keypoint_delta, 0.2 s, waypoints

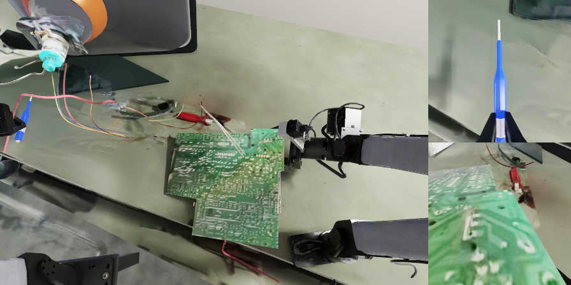R 179 502 232, -87 43 25, 25 -7 97, 83. L -479 464 256, -3 90 43, 98 -6 21, 11. Camera 549, 5 90 43, 100 -5 0

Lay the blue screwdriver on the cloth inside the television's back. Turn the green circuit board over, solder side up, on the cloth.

R498507491495485481484486493 L470511516452498502476494499
